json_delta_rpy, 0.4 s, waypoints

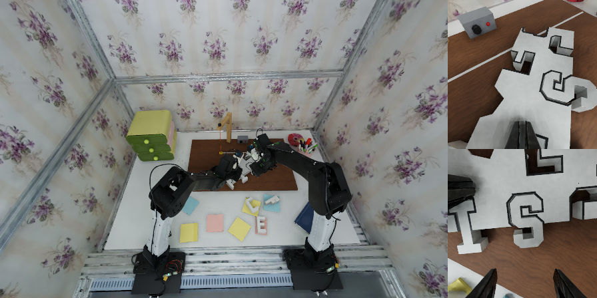R 384 -139 83, 26 12 -96, 53 -85 4, 57. L 424 -39 54, 65 -49 -57, -60 -80 0, 6. Camera -124 35 866, 64 0 -77, -2 -100 -2

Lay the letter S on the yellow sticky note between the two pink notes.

{"right": {"position": {"x": 23.5, "y": 9.9, "z": -3.9}, "rotation": {"roll": 1.2, "pitch": 2.4, "yaw": 5.7}, "grip": 0.61}, "left": {"position": {"x": 0.0, "y": 0.0, "z": 0.1}}}
